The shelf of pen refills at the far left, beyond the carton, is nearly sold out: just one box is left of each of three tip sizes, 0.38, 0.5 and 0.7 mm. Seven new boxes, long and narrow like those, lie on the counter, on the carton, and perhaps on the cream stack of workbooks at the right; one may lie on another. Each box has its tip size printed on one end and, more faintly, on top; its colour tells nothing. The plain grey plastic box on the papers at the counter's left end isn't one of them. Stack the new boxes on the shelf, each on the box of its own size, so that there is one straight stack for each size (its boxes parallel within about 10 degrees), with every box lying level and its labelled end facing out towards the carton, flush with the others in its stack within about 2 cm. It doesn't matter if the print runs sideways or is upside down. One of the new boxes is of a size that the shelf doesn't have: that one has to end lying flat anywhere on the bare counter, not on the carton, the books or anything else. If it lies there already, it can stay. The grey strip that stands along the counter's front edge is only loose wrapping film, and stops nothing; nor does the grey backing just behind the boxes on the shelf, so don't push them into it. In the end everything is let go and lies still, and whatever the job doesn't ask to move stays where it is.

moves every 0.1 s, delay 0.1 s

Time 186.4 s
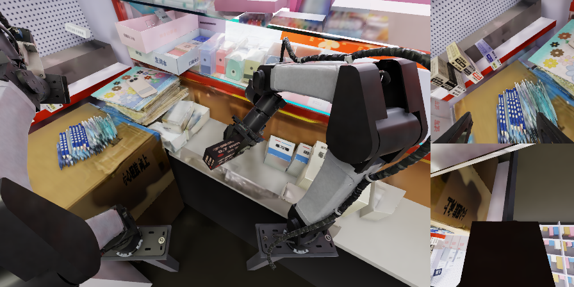C550 R505605330443575465566517427041 L398563342448544573585537538071

R412465530519484517490 L586535455483534507500
R415460532521486518490 L586537460489539510500
R418456533523488519490 L586538466493543512500
R433454533522492518490 L584540476498545511500
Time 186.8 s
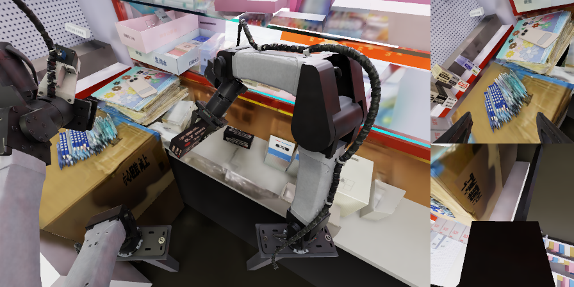C550 R479597339441574469575538446041 L425565328471539588586551505071

R447453533520495517490 L583539485502548511500
R466463526515498514490 L570545495500542507500
R478472518510499510490 L558544499500536505500
R486482509506499507490 L538532502499524502500
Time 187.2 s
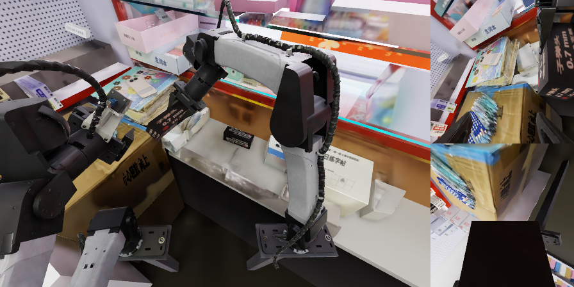C550 R468588347434572478572553456041 L448575324510534594574560470071

R488485506505499506490 L525521502499515501500
R491487504504499506490 L513511502499508500500
R491486504504499506490 L508509502499505500500
R491486504504499506490 L504511501498503500500
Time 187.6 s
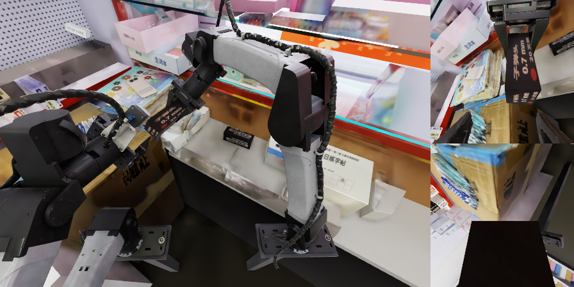C550 R467588347434571478572554457041 L454578325521532592570561463071

R491486503504499506490 L503513501497502500500
R491487503504499505490 L503514501497502500500
R493489503503499505490 L502513501496502500500
R495491501502499504490 L502511500497502500500
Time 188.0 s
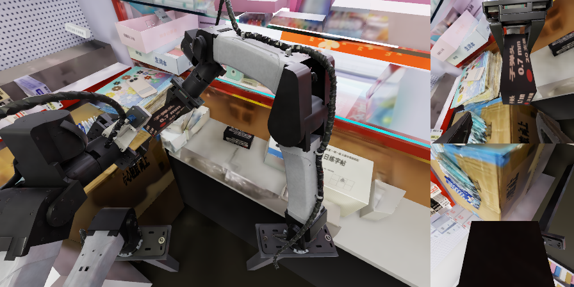C550 R465586348432570480571557459041 L454579325522533592569561461071

R497495500 L502506499
R499497500 L501506500
R500498499 L501504499
hold
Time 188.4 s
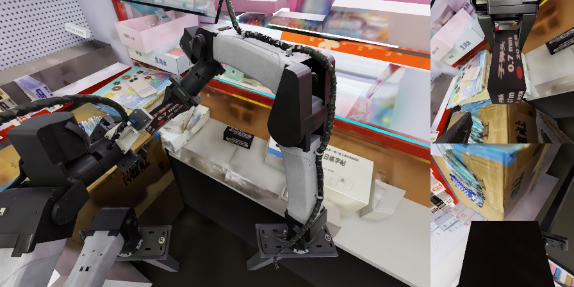C550 R465585348430569480570559460041 L454580325523534591568561460071

hold
hold
L501500502
L503499504499501499500
L500496507500499499500
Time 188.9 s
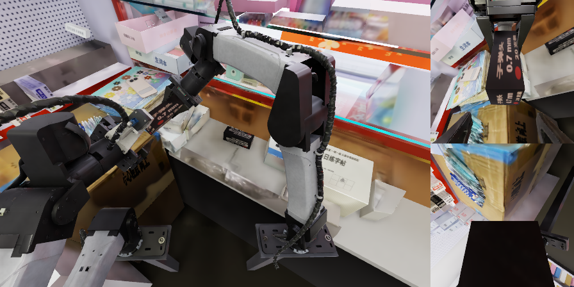C550 R465585348430569480570559460041 L455580325525534591568561459072

L496493511501496499500
L497488516504495499500
L499484521507494498500
L507489528505496498500
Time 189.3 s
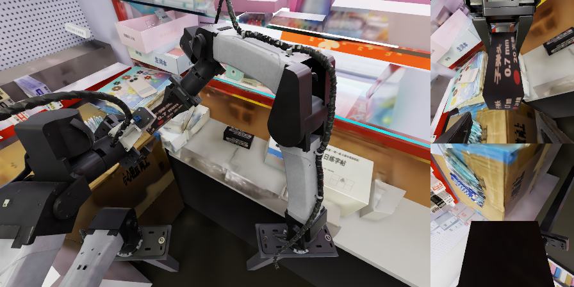C550 R465585348430569480570559460041 L456580328525534591567561458072

L512496533503497498500
L512503532500497498500
L509505529499497499500
L503499521501496498500
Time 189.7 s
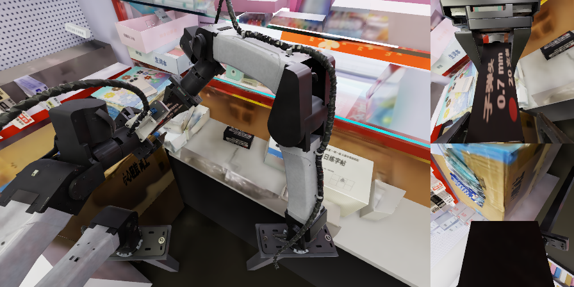C550 R465585348430569480570559460041 L462584335529538588565560453072

L501494515503496498500
L498492509504496498500
L498492506503496498500
L497495505502496498500
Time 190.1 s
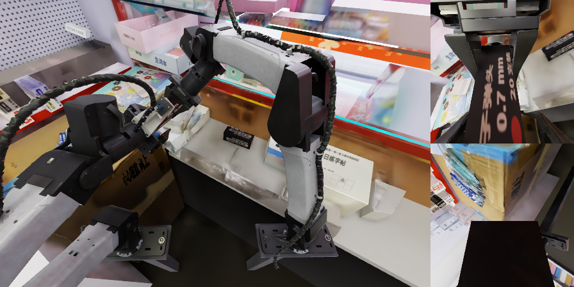C550 R465585348430569480570559460041 L463583338528537589566560455072

L498496504502497498500
L498496504502497499460
L498497504501498499460
L498498503500498499473
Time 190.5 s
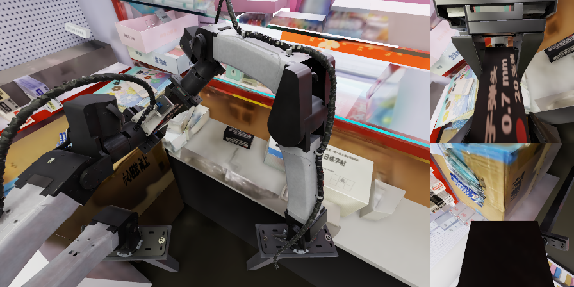C550 R465585348430569480570559460041 L462582339525535590567561457042

L500500501500499499484
R501501497499500499529 L501502499499500499485
R502501495498499499529 L500503499498500499485
R510500496500498497521 L498505495497500499490
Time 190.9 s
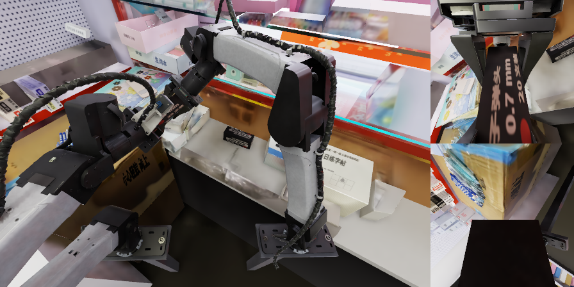C550 R465585348430568479570559459068 L462583339525536590568559457042

R517498498502497495500 L497503492497500499490
R530492510513496493500 L481492494500491495490
R539484522525496491500 L465482499502482492490
R550492521535494485500 L446473514502470488490
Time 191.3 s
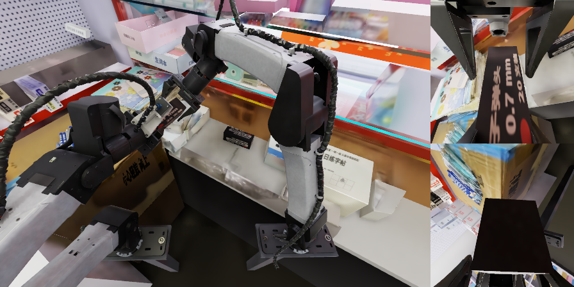C550 R469583349432571482572560465069 L458585338520540590573555460041

R556501512542491480500 L436466527501463485490
R559514501544488474500 L427463538502458484490
R560522499546487470500 L422464542503455483490
R559525502547486468500 L418464541507455484490
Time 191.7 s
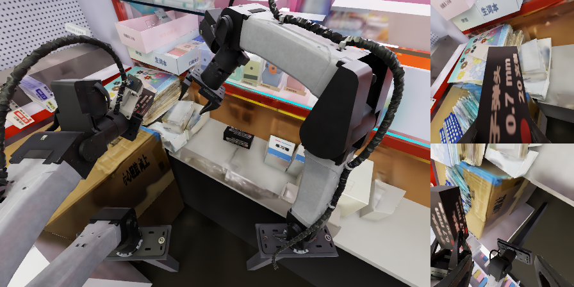C550 R487582348446584507584555494069 L437582349487547587591541491041

R559524504547485467500 L415461539511455485490
R558521503544486467500 L411460536516456487490
R558519500541488468500 L410462534517457488490
R549517498534490473500 L409468531519458490490
